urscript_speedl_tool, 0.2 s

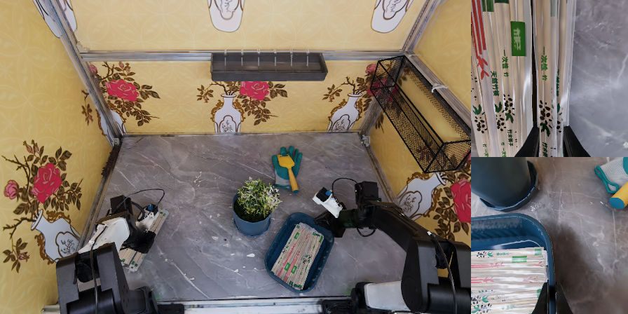R 284 816 408, -62 73 29, 58 17 80, 6. L -301 867 350, 5 98 20, 95 1 -32, 23. Camera 882, 0 76 65, 100 0 0

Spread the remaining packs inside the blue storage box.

speedl(in_tool([0.000, 0.000, 0.000, 0.00, 0.00, 0.00]), a=5) # right
rq_move(255) # right
speedl(in_tool([-0.001, -0.002, -0.001, 0.02, -0.02, -0.02]), a=5) # left
rq_move(157) # left
